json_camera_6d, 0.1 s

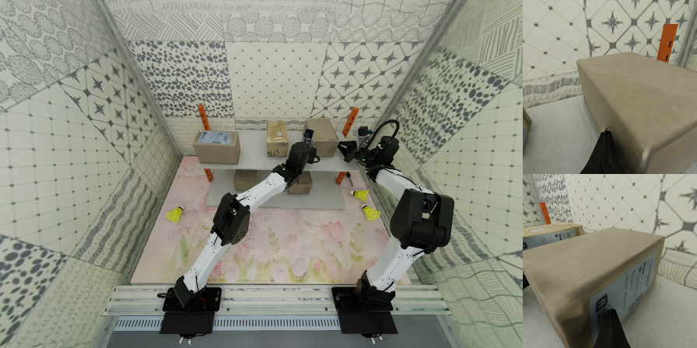R 343 -136 755, -70 -50 51, 71 -53 46, 0. L 207 -136 753, 43 -65 63, 90 33 -27, 0. Camera 783, 0 -63 -77
{"right": {"position": [0.343, -0.136, 0.755], "rotation": [-0.040, -0.684, -0.728, 0.711, -0.532, 0.460], "gripper": 0.000}, "left": {"position": [0.207, -0.136, 0.753], "rotation": [0.038, -0.684, -0.728, 0.904, 0.335, -0.267], "gripper": 0.000}}

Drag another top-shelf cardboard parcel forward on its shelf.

{"right": {"position": [0.323, -0.126, 0.745], "rotation": [-0.043, -0.684, -0.728, 0.673, -0.559, 0.484], "gripper": 0.000}, "left": {"position": [0.231, -0.118, 0.741], "rotation": [0.046, -0.683, -0.729, 0.861, 0.397, -0.318], "gripper": 0.000}}
